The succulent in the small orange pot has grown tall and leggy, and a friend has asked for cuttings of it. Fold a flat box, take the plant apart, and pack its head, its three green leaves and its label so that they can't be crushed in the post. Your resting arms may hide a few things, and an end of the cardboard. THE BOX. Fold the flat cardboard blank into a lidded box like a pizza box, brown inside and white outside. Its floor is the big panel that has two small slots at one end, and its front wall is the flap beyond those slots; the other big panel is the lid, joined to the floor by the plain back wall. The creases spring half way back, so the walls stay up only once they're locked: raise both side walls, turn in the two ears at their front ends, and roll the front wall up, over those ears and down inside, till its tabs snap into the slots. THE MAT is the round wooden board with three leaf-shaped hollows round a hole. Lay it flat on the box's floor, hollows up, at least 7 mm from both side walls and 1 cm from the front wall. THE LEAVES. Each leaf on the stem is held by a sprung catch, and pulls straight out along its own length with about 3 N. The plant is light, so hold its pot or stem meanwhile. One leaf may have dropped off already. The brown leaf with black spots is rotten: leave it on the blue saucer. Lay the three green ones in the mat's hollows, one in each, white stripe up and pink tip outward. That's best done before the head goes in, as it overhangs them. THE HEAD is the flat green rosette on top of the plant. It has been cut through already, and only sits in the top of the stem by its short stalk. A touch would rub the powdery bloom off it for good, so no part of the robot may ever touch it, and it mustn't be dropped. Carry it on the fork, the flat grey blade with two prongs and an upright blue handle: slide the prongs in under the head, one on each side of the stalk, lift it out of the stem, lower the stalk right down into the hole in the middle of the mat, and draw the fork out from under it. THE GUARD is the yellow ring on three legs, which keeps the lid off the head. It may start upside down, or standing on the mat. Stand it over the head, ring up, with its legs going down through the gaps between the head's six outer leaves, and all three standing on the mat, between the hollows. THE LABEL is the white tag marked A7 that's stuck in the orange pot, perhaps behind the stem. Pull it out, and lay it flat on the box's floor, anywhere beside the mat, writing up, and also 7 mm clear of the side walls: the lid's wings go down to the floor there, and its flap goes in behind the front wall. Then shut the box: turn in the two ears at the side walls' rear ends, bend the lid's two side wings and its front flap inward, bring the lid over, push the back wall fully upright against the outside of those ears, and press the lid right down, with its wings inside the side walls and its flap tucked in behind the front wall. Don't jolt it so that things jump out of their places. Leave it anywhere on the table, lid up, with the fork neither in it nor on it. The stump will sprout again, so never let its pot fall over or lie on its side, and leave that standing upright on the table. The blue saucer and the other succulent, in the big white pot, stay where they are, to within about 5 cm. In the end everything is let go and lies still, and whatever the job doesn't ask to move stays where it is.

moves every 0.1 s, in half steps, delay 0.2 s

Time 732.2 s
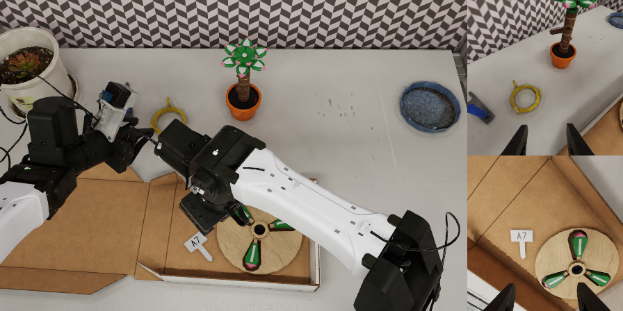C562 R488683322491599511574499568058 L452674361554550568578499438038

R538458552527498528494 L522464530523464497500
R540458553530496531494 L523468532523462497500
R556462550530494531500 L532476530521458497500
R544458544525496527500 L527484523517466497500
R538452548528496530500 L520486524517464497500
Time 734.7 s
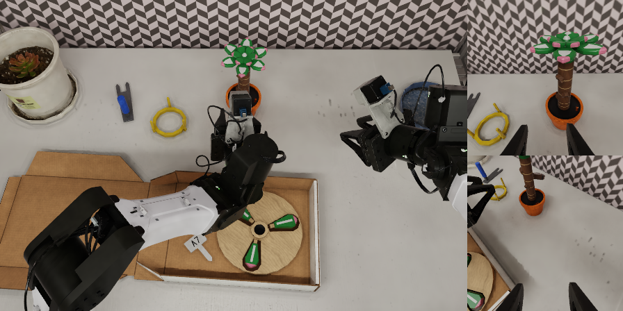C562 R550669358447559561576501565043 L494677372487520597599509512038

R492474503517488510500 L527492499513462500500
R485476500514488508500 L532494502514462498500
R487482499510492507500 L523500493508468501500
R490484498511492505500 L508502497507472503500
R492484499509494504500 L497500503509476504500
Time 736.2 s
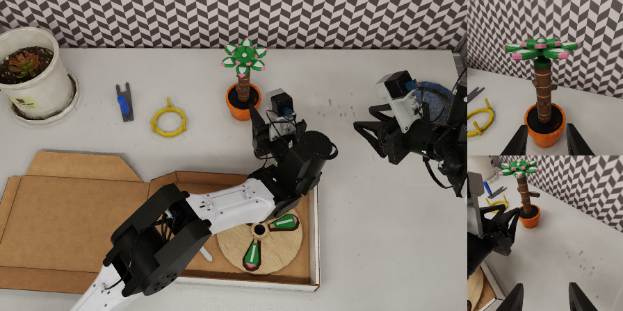C562 R554667361439548563572501569043 L506681379462506592592504538038

L492490499503490499500
L494494499502492501500
L495504498
L496508498
L498506499
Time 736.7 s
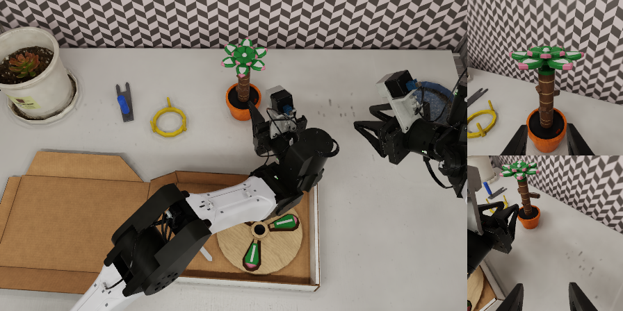C562 R554666361439547564572500569043 L505679379458504591591502542038

hold
hold
hold
L491510524504502502500
L482520549507502503500
L483520547507502503500
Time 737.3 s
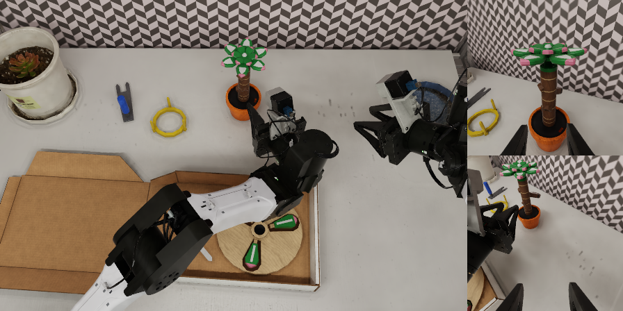C562 R554666361439548563572500569043 L505679378457504590590503543038

L482514553505504502500
L490498546506506501500
L502482538508508497500
L505484533506510496500
L503492532503508499500
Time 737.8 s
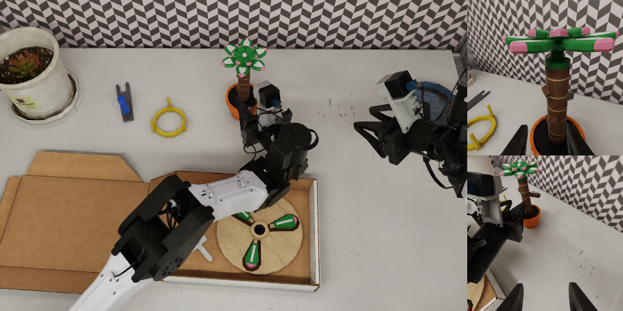C562 R554666361439548563572500569043 L499685387454501589589505546038

L501498531502508501500
L504500524502508501500
L504504520499508502500
L507502519499508502500
L505500522500508500500
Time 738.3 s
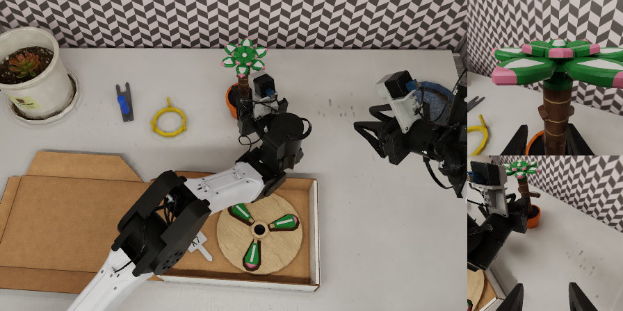C562 R554666361439548563572500569043 L497683392454500589589503546038

L502500525500506500500
L500502524499506502500
L502504521499506502500
L504504515499506502500
L507504510499506502500
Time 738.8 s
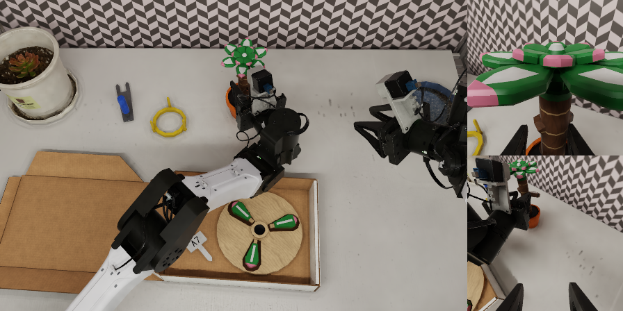C562 R554666361439548563572500569043 L496683395455499589589502545038

L507502508499506502500
L508502506499506502500
L508502506499506502474
L508502506497504501474
L505502504497502501485
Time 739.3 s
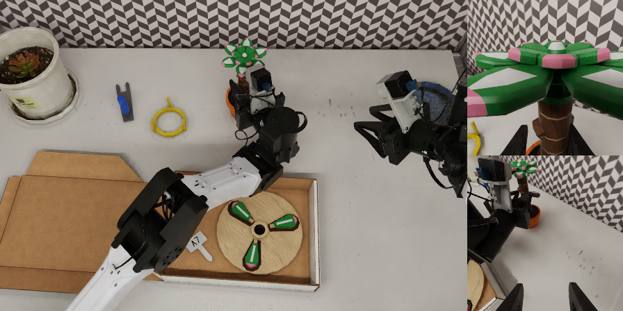C562 R554666361439548563572500569043 L496683396456499590590502544033

L501502503500500500488
L500502500500500500488
L500502500500500500488
hold
hold
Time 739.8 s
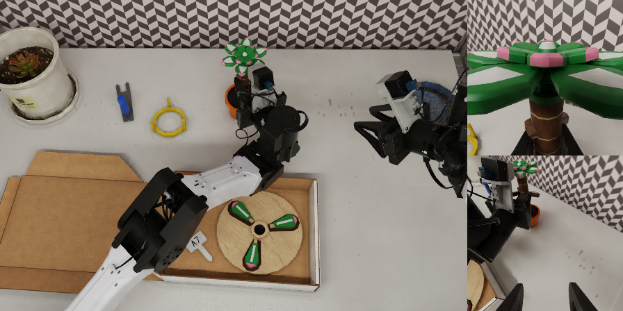C562 R554666361439548563572500569043 L497683397457499590590504543025

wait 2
R487500514503492503500 L498484499500504500490
R477502527504484506500 L499466497500506500490
R467504538505478509500 L500448496500520500490
R459514541504472511500 L501430492500534500490
R451518535503468512500 L503424488500544500490
R449512534505466513500 L507418490504546495490
R449510534505466513500 L511420494507550490490
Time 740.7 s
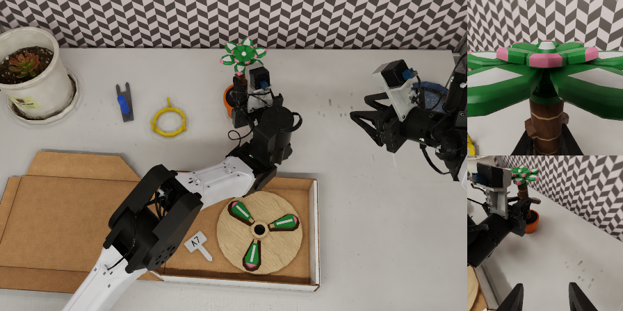C562 R551666367434545560567500574043 L496683396466502594594507533025

R449510534504466515500 L512420497510552487490
R449514530502466514500 L515420496511552485490
R449518525500466515500 L518420495514554484490
R450522523500466515500 L519420493515554482490
R450522523498466514500 L520420489515556482490
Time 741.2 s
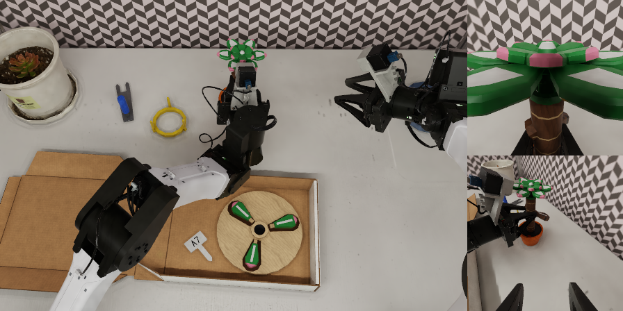C562 R544666377422538550554499584043 L495683397494507600599510506025

R450524523498466514500 L524420487515556482490
R451526521495464515500 L526420486514558484490
R451528520495464515500 L530422483514558484490
R452530518493466515500 L531422481514560484490
R449536512492468514500 L531422479514560484490
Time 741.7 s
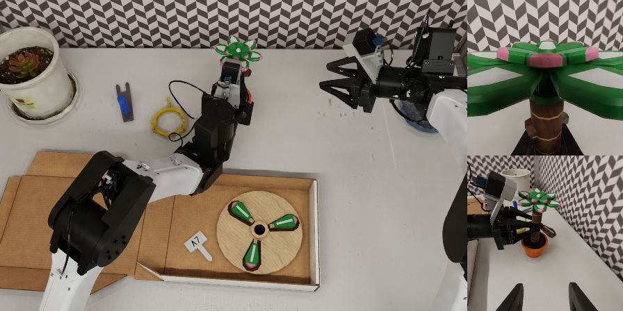C562 R537666386413531537538496592043 L494683398522509597597506477025

R448536507490470513500 L531422475514558484490
R454538499488476512500 L531422475514548484490
R459540493486482511500 L530422472515542487490
R466542489485488509500 L528422473515536487490
R467538491486492507500 L528422473515532487490
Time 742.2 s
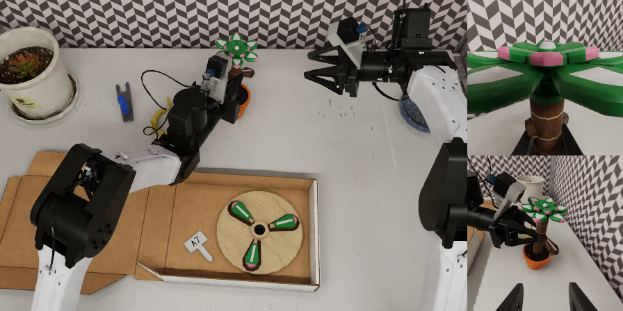C562 R529667392407526524524494597043 L494683399547510588588502452025

R469538495489494506500 L524422476515528487490
R471538496489494506500 L521422479514524489490
R476544496486496507500 L518422480514522489490
R481546494482496505500 L516420483514532489490
R485548493482496505500 L516420485515542487490
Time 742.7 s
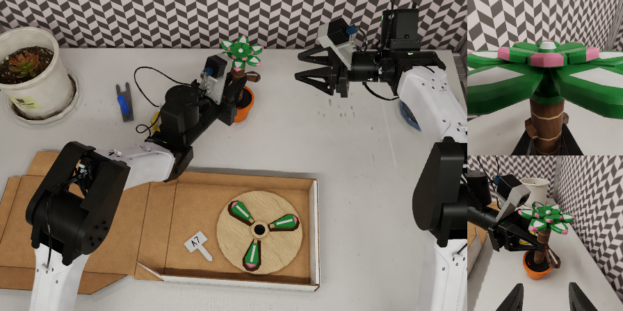C562 R525667392406525522521493598043 L496683398560510580580500440025

R488544492483496503500 L516420485515550487490
R490542493483496503500 L517420488517552488490
R490542493483496503500 L517426486517554488490
R490542493483496503500 L520434485517556488490
R490534493485496504500 L520440480516558490490
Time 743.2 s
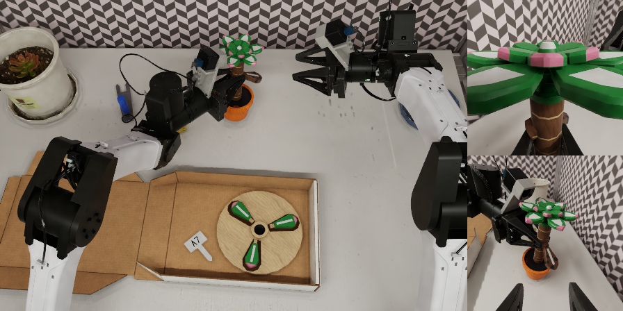C562 R524668392406525521520494598043 L496681398576509564565496424025

R493518492489498504500 L518440480516558490490
R496502494 L515440476515558491490
R500496496 L515440476515556491490
R501496498 L513442475514556493490
R501494498 L511448476512556492490
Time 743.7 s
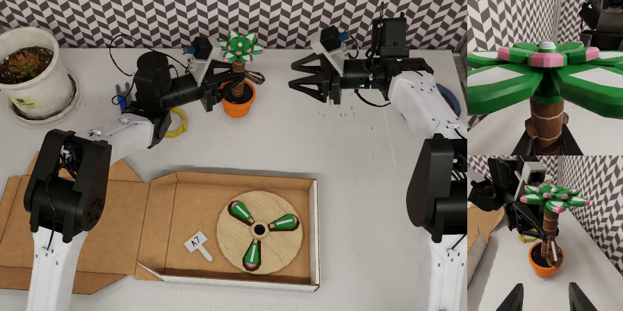C562 R523674391405525518519501598043 L498680398592505538538494408025

R503494499 L509454476511556494490
R502494501 L507460475509556495490
R502490501 L504462476506542496490
R502490501 L504464476505528498490
R502490501 L504464477505516498490
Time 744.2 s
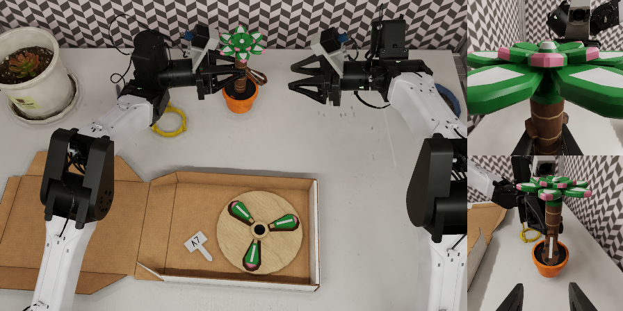C562 R523674391405524518519502598043 L499677398600500508508496400025

R502492501 L503460484508508497490
R502492501 L504456491511504496490
R502492501 L503456493512502497490
R502492501 L502458495512502497490
R502492501 L504458495512502497490
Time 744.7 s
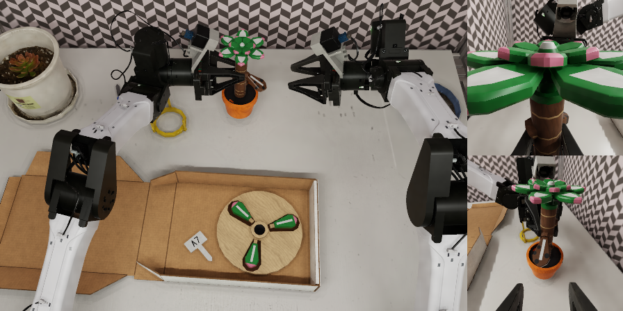C562 R523674391405524518519502598043 L499678396600500499500492400025

R502492501 L503460497512500497490
R500492500 L501462498510500498490
R502492501 L500470500507500499490
R500494500 L500472500505500498490
L501476498
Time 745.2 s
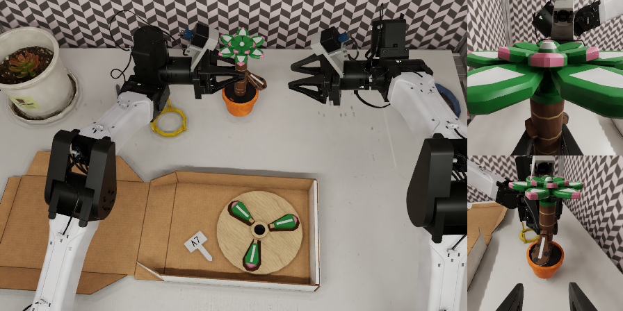C562 R523674391405524518519502598043 L499677396600500499499495400025

L498484499
L500494500
L500504500
L500510500
L500510500
